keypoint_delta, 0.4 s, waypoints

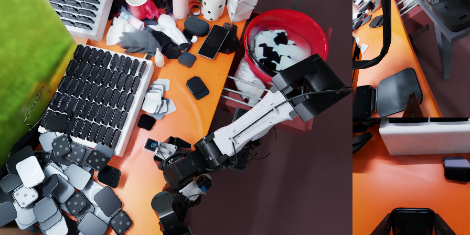R -47 732 105, -63 74 22, 33 0 94, 56. L 39 754 44, 28 54 79, 74 41 -54, 0. Camera 770, 0 96 29, 100 0 0

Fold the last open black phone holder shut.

R507501500484496476505495532 L502506495501508493501510494
